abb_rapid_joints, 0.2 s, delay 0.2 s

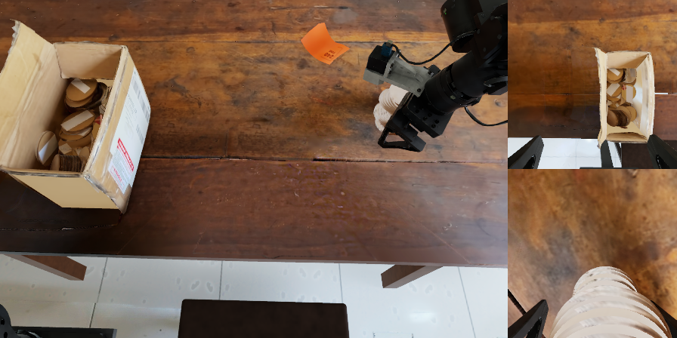R joints 9 110 65 -32 -15 -46, 371 -208 16, 17 29 -94, 84 -55 -2, 93. L joints 13 77 97 -83 6 11, 279 357 313, 46 1 -89, 1 -100 -1, 95. Camera 19 18 503, 47 2 -88, 3 -100 -1
T_ROB_R: MoveAbsJ [8.6,110.2,65.5,-32.3,-15.2,-46.5], vmax, fine, tool0;
T_ROB_R: g_MoveTo 93.3;
T_ROB_L: MoveAbsJ [13.1,77.2,97.3,-82.9,5.8,11.4], vmax, fine, tool0;
T_ROB_L: g_MoveTo 94.6;

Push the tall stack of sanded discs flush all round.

T_ROB_R: MoveAbsJ [9.0,109.5,65.1,-30.8,-14.3,-43.4], vmax, fine, tool0;
T_ROB_R: g_MoveTo 94.2;
